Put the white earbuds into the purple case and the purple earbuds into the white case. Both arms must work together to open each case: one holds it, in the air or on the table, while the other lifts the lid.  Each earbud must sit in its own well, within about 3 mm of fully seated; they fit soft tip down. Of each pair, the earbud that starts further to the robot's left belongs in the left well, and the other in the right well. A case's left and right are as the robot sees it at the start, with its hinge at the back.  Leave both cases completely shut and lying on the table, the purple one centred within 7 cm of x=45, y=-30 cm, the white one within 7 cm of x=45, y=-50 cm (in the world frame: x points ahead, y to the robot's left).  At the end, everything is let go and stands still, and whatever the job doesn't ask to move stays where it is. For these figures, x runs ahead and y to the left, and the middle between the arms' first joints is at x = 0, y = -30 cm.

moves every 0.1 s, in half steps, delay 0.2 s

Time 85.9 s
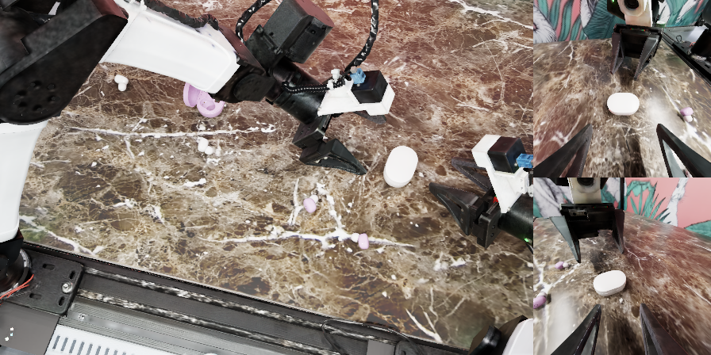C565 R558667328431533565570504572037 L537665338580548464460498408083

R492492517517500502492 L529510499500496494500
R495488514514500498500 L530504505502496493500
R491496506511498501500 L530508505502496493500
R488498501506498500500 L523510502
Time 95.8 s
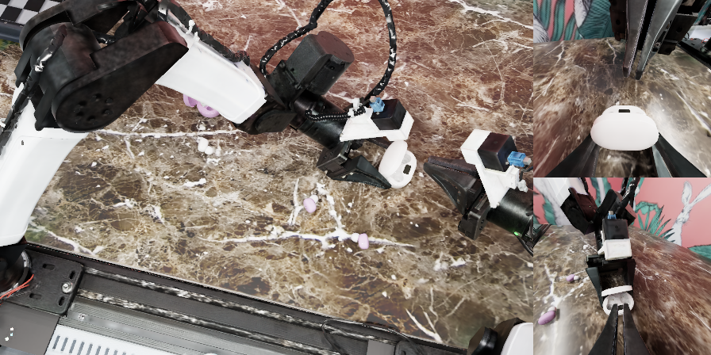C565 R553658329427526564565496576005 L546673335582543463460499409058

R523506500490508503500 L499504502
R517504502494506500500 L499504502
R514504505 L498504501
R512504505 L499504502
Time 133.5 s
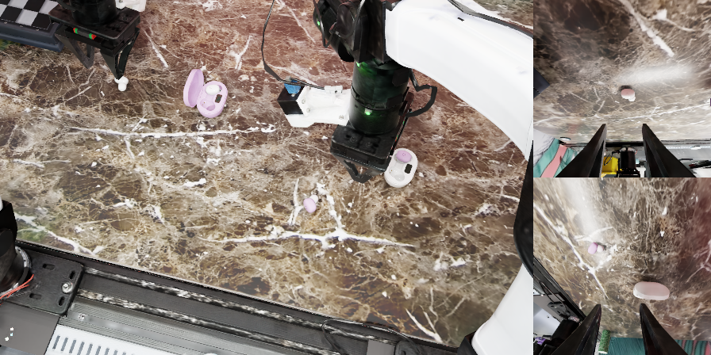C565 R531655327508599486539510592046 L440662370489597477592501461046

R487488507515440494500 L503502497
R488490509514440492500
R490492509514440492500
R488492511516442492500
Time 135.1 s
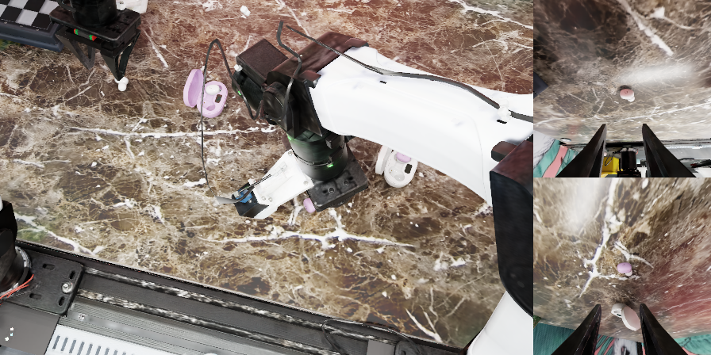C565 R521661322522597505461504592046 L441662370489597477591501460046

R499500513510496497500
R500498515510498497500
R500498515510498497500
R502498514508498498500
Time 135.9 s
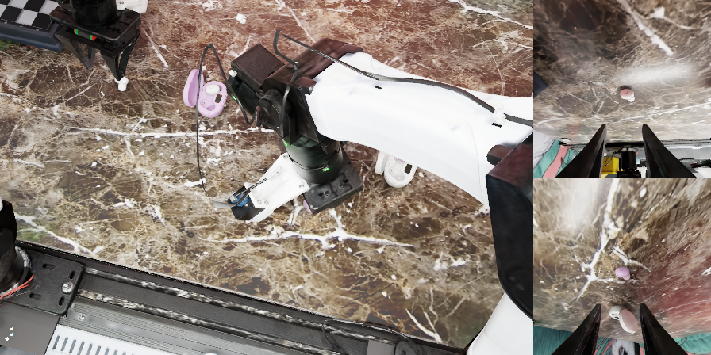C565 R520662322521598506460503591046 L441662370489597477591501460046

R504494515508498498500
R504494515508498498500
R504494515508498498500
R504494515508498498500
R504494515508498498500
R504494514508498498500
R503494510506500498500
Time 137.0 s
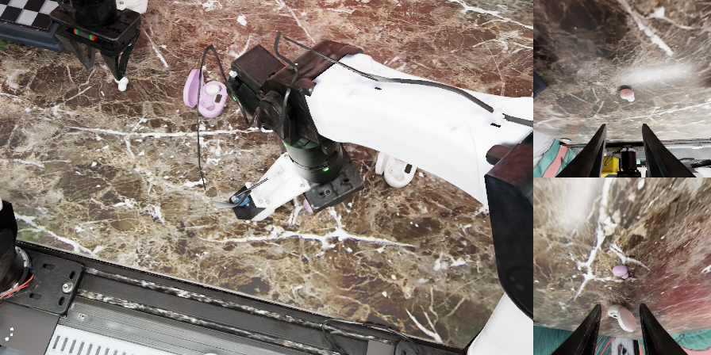C565 R521662323523597509459501591046 L441662370489597477591501460046

R499496504
R499496504
R499496504
R499496504
R499496504
R499496504
R499496504
R499496502
R494504500 L503506503
R489512497 L506516507
R481524490 L510528516500502500500
R475536484 L514538521
R481536484 L513534519
R487536483 L514528523504502499500
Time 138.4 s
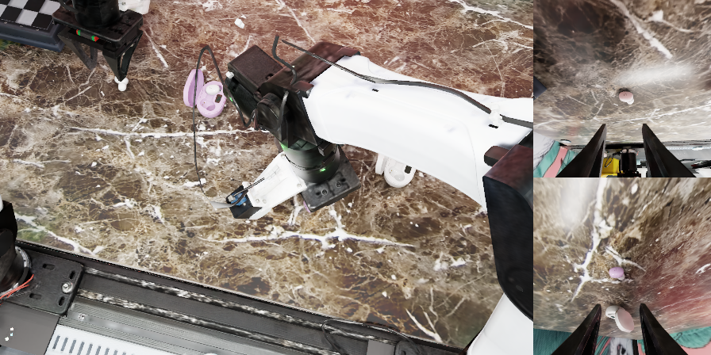C565 R518664323521597511458499591046 L441665370489596476591501459046

R488532487 L513522526505502497500
R488532485 L513522526505502497500
R492530484 L510520522
R496528485 L509518520
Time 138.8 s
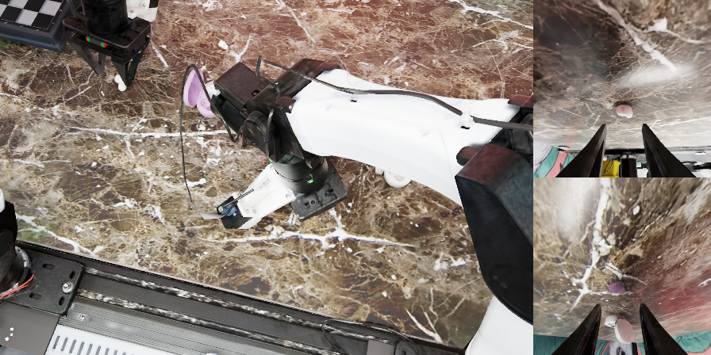C565 R515667322522597511458499591046 L443669371489596476591500458046

R496528486 L509518518
R497528488 L509520518504504499500
R499526488 L508518514
R499524488498504499500 L507516513
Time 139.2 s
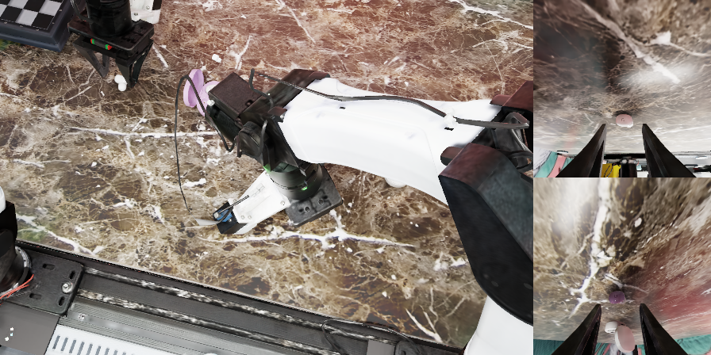C565 R515670322522597511459499591046 L443671373489597477591500458046

R501524487 L505516511
R501520487 L503512510
R503518489 L502510508
R503514489 L502508506
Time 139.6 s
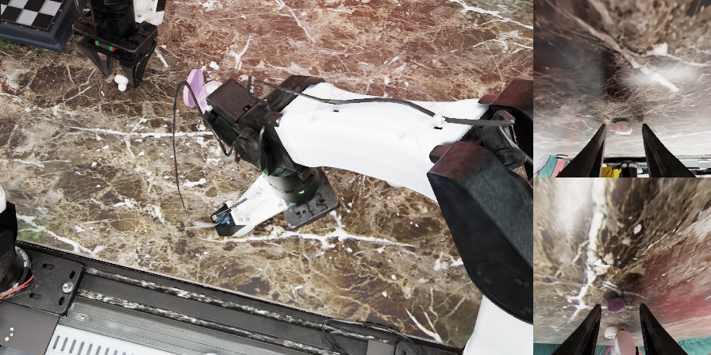C565 R514672322522597511460498591046 L444673374489597478590500457046

R503512489 L501508504
R505512488 L501508504
R505512486 L501506504
R505512486 L501506504
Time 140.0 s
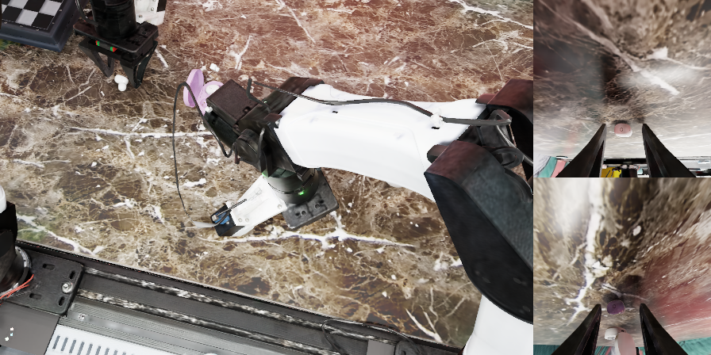C565 R514672322521597512460498592046 L444673374489597478590500457046

R505512486 L501506504
R505512488 L501504504
R505512486 L501504504
R503510489 L501504504
R502508491 L501504504
R502508491 L501504504
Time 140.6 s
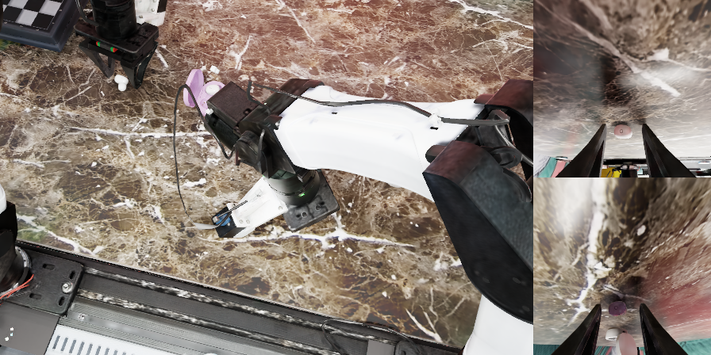C565 R514673321522597511460498592046 L444674374489597478590500457046

R502508491 L501504504
R502508491 L501502504
R502508493
R501504496
hold
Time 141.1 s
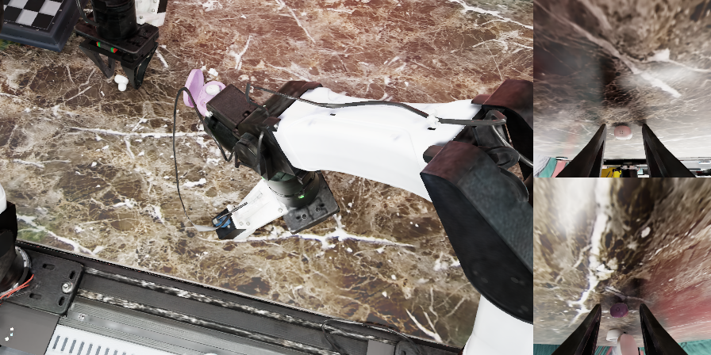C565 R515673320523597510460499592046 L444674374489597478590500457046

hold
hold
hold
L501498504
L501498504
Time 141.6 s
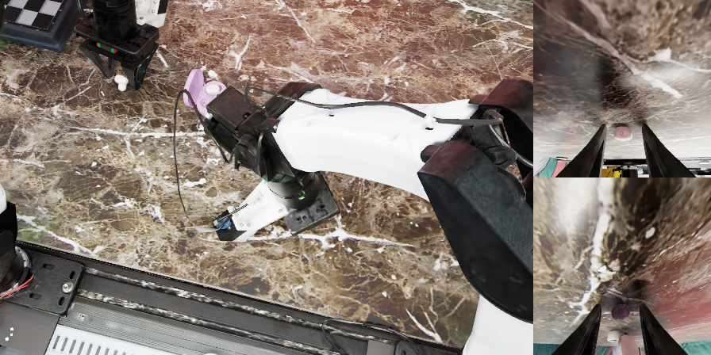C565 R515674320523597510460500592046 L444674374489597477590500457046

L501498504
L501498504
R500500500500500500469 L501498504500500500470
R500500500500500500469 L501498504500500500470
R500500500500500500484 L501500502500500500483
hold
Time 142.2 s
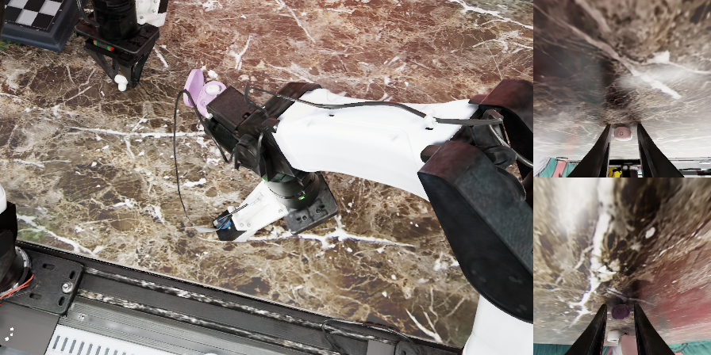C565 R515674320523597510460500592019 L444674374489597478590500457019

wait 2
R500500500500500500506 L499500496498500501507
hold
R500490500 L499490496
R500480500 L497480497
R500464500 L497464497
R498450501 L497452497
R499444504500510506500 L508430492512502497500
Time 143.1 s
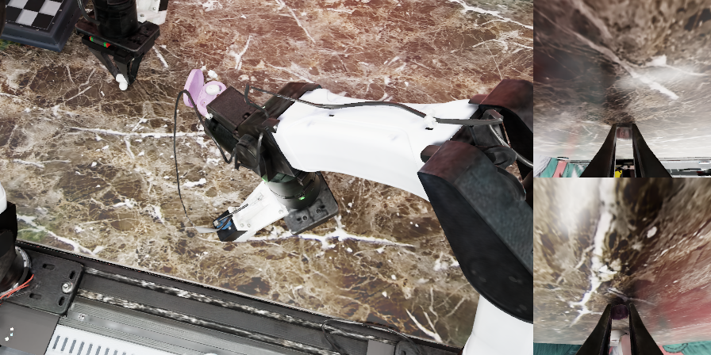C565 R515673320524597509460501592019 L445673375489597478590500457019

R502446506497522511500 L517412485523502494500
R505452505495528514500 L520402482529504492500
R507454504494536516500 L526398479537502492500
R509454504495542520500 L526408479540500494500
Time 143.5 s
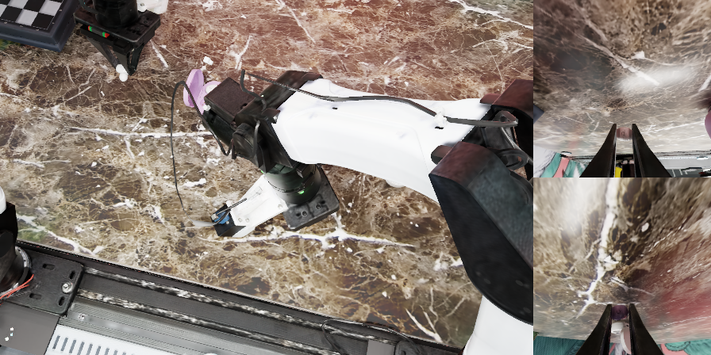C565 R515669320523597506466502594019 L448663374492599485589501454019

R505456503496536517500 L518432483532496496500
R503454505497538521500 L524436488540496494500
R503452505498542523500 L529436491546494492500
R506452507496550526500 L538438486553494490500
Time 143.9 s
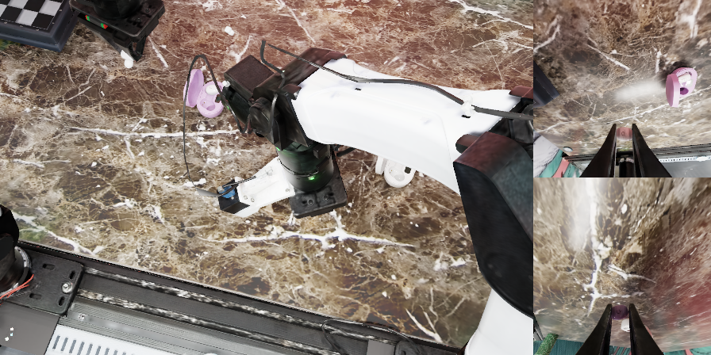C565 R517666320518598499483504598019 L453651370496600501587504451019

R508448506499552527500 L547434492561494486500
R506452507499554529500 L547448498562490484500
R505452505499554529500 L546460502563488481500
R507458502499554529500 L547476506563486479500
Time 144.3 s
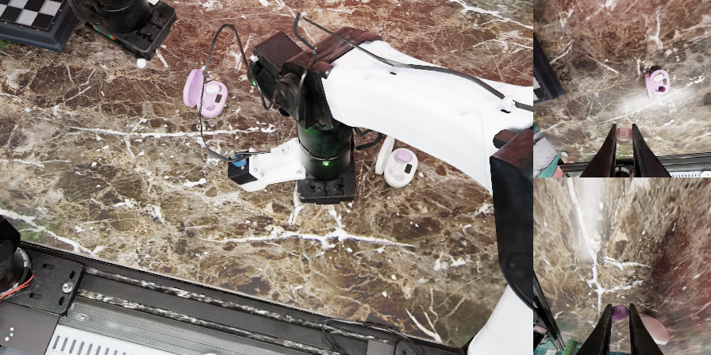C565 R520662321507600494507505600019 L461644364501597523585511449019

R510464499499552529500 L551480512566484477500
R510468499501552529500 L554490515567482472500
R507466504506552530500 L555496519571482469500
R504466509510554530500 L553506521570480465500
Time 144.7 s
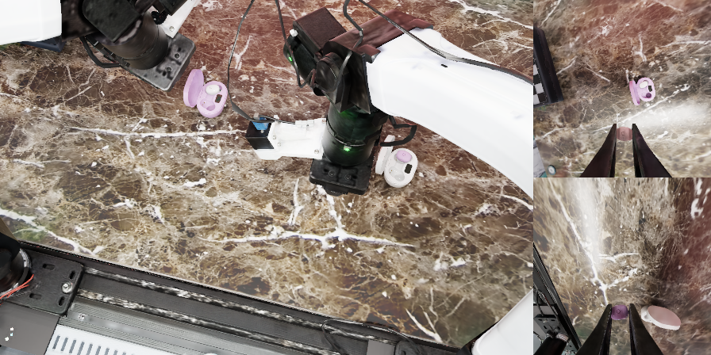C565 R523658321495600493532508594019 L468646359506589545585519451019

R504468514512554530500 L554512523570480461500
R504468515514554529500 L549506529566480460500
R505470519514554531500 L545500532560480460500
R506470521516554531500 L534494535545480466500
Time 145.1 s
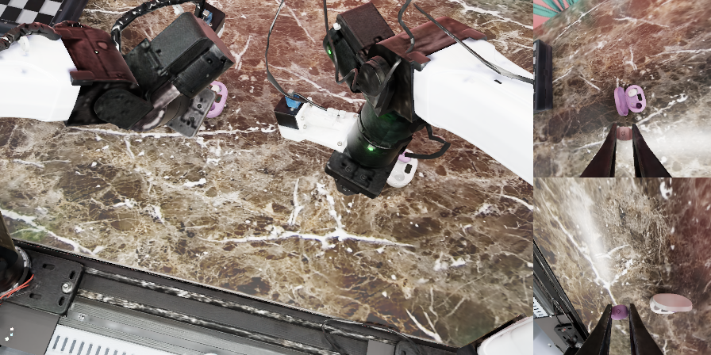C565 R526655321485599499555510583019 L474656355512575565587525456019

R504470524520552530500 L523492533534482471500
R503470526522552529500 L514486529524484475500
R503470528524552527500 L508486525519488478500
R506470531525554526500 L505484519516490483500
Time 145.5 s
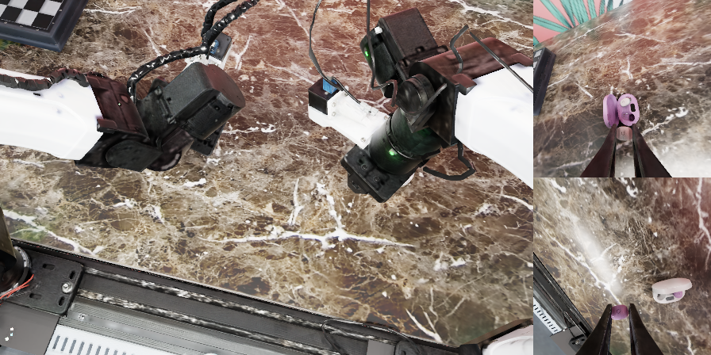C565 R529654321476597509573512567019 L478660358514565575590523463019

R507470533527554526500 L502482516513490486500
R509472535531554523500 L500482515511490487500
R513472540532554521500 L497482513512490489500
R515472544536556518500 L497482513512492489500
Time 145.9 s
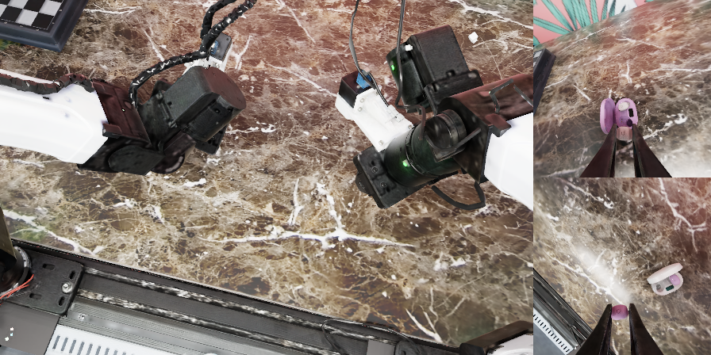C565 R531653321472593522587514547019 L478660358516563576591521464019

R518470545537558515500 L497482513512492489500
R520470544539558515500 L497484511510492491500
R518468547540558512500 L497484511510492491500
R518468547540556512500 L495484512510492491500
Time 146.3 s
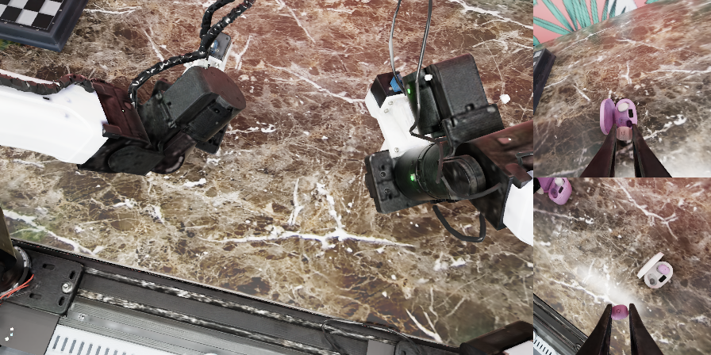C565 R535653322476589538596515524019 L479660358516563576591520464019

R519468549542558510500 L495482512510492491500
R523466548543558507500 L495484512510492491500
R523466548545560507500 L495484512510492491500
R525466547547560504500 L497484511510492491500
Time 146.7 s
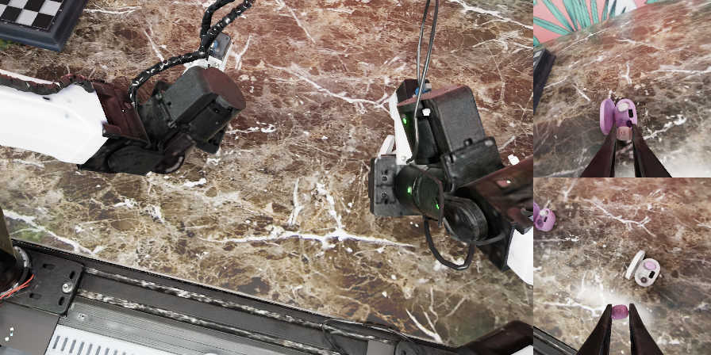C565 R537655323486585552599514503019 L479660358516563576591520464019

R527466547547562504500 L495484512510492491500
R529464546548562502500 L495484512510492491500
R530466544548564500500 L495484512510492491500
R531472539547564498500 L495484512510492491500
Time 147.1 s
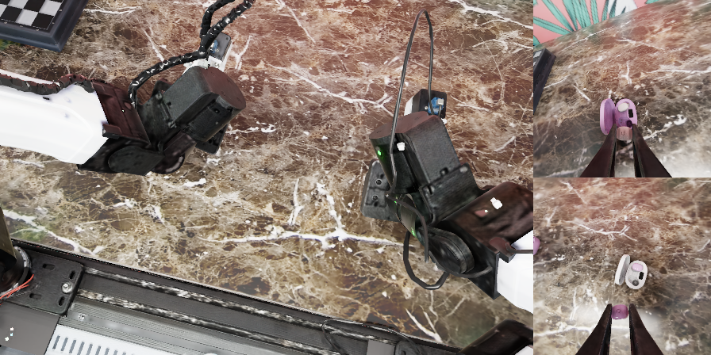C565 R540656324503577563598512481019 L479660358516563576591520464019

R532472537547564498500 L497484511510492491500
R529472534545558499500 L497484511508492492500
R527470532541550500500 L498484509506494492500
R518472528535536501500 L500486508507496494500
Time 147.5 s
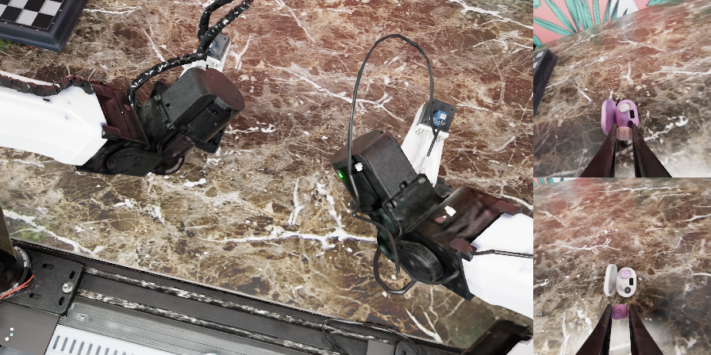C565 R543658326524569568591509459019 L478660359516561578592520466019

R511472528530526505500 L500488506505496495500
R503474526528516505500 L500488506505496495500
R500480525524512506500 L499490504505496495500
R501480520522508505500 L500490506505496495500
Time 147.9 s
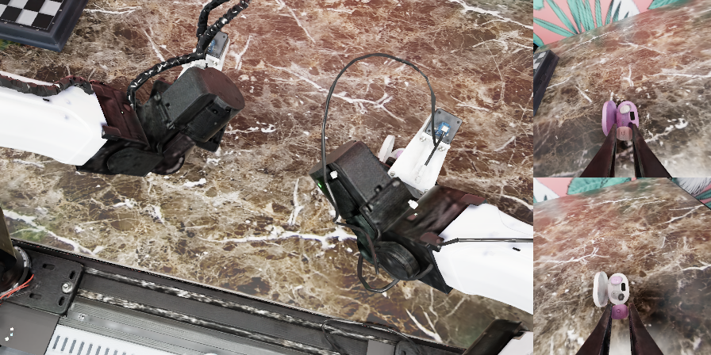C565 R545659327534564569585510449019 L478660359516560578592520466019

R503486518517508504500 L499490504505496495500
R503488518517506504500 L499490504503496495500
R501484518517506504500 L499492504503496495500
R503482518517506502500 L499492504
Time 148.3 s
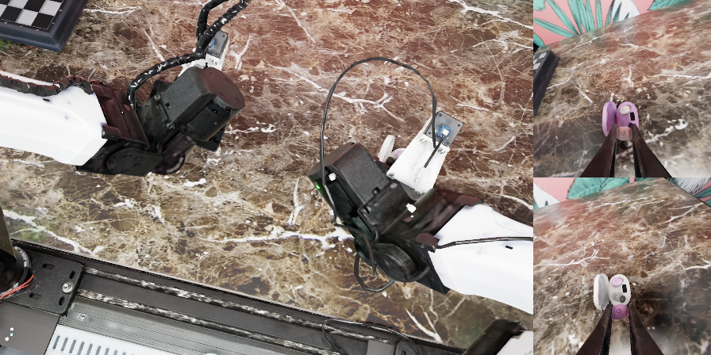C565 R545660328533563570585512448019 L478659359516560578592520467019

R501476518517506502500 L499492504
R503476518517506502500 L499492504
R502476516515506502500 L499492504
R502476516515506502500 L499492504
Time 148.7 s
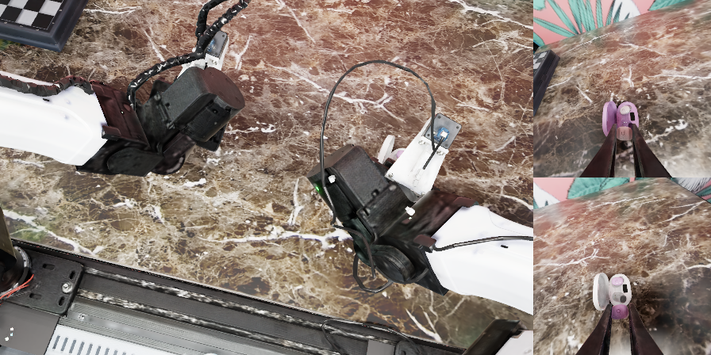C565 R545661328533563570585513448019 L478659359515560579592519467019

R504476515515506502500 L499492502
R504476515515506502500 L499494502
R502476516515506502500 L499494502
R502476516515506502500 L499494502
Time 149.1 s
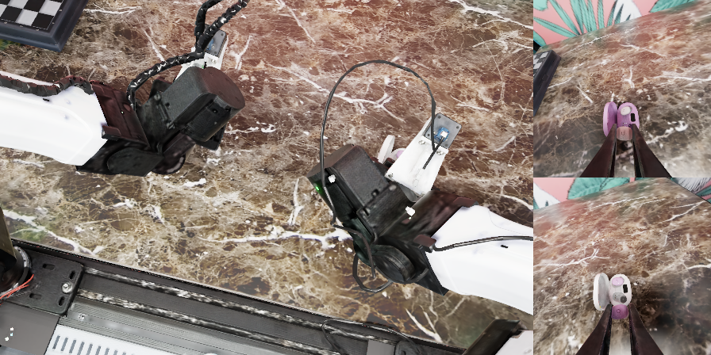C565 R545661328533563570585513448019 L478659360515559579593519468019

R504476515515506502500 L500496500
R504476515515506500500 L500496500
R504476515515506500500 L500496500
R502476516515506500500 L498496501
R504476515515506502500 L500496500
R504476515515506502500 L498496501
R502476516515506502500 L498496501
R502476516515506502500 L498496501
R502476516515506502500 L500496500
R504476515515506502500 L500496500
R504476515515506500500 L500496500
R504478515515506500500 L498496501
R502480514513504501500 L498496501
R502480514513504501500
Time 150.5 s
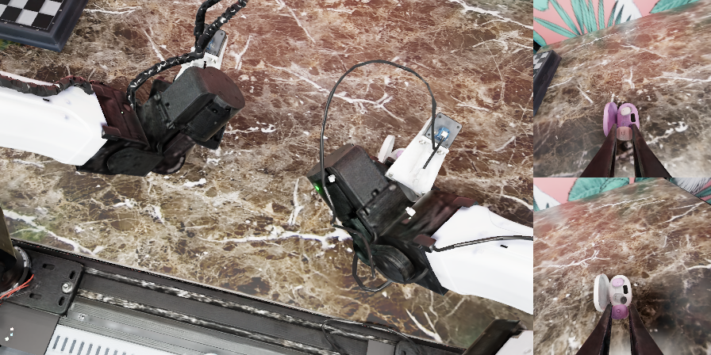C565 R545660328534562571584513448019 L478659360515559579593519468019

R501482512511504501500 L500496500
R503482512511504501500 L500496500
R505486517511502501500 L503500505
R508490525511498501500 L505506511
R507500525511494501500 L505516511
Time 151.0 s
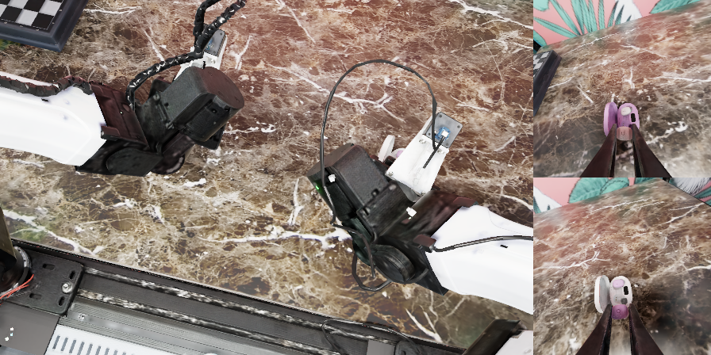C565 R545660329534561571584514448019 L478659360515559579593518468019

R506506523509494502500 L505524511
R495506522507490504500 L502532508
R491502523507492504500 L502530506
R490502519507492504500 L503526503
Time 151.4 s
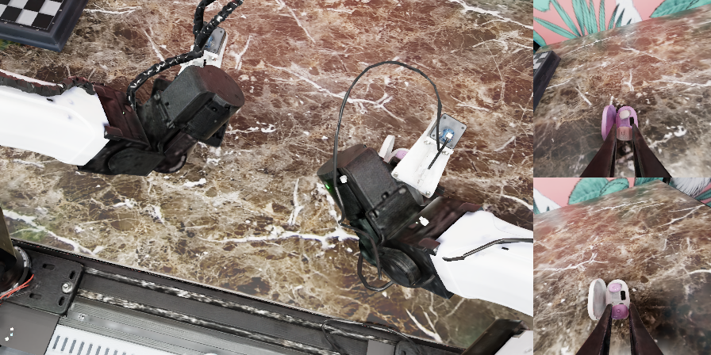C565 R547662330534560573585514449019 L479660361516558580594517469019

R490504517507494504500 L503526503
R492504517507494504500 L502528501
R494502516507496504500 L501528502497502505500
R494500516508496506500 L501526502497502505500
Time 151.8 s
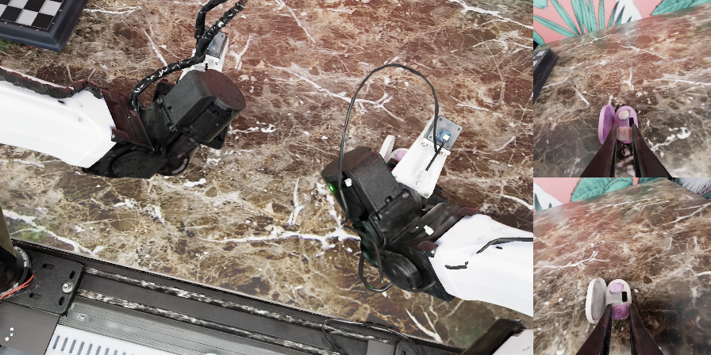C565 R547665330532560574587513452019 L479662361516557580594516470019

R491496515508496506500 L501520502
R493492514505498505500 L500516500
R493490514505498505500 L498514501497502505500
R493490512505498505500 L498516501497502505500
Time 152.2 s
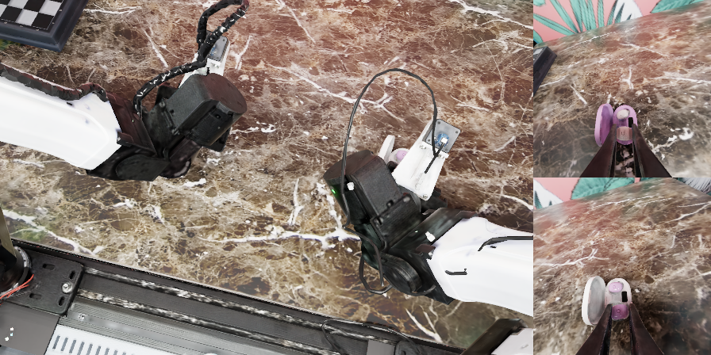C565 R547666331531559574587514453019 L479663361516557580594516470019

R493490512505498505500 L498516501497502505500
R495490512505498505500 L498516501497502505500
R495490512505498505500 L498516499498502507500
R495490514505498505500 L498516499498502507500
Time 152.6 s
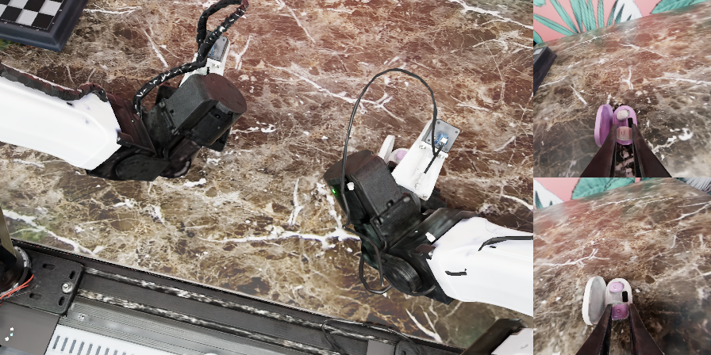C565 R547666331530560574587514453019 L480663361516557580594516470019

R495490512505498505500 L498514499498502507500
R495490512505500505500 L498510501
R495490512507500502500 L498510501
R495490512507498502500 L498510501
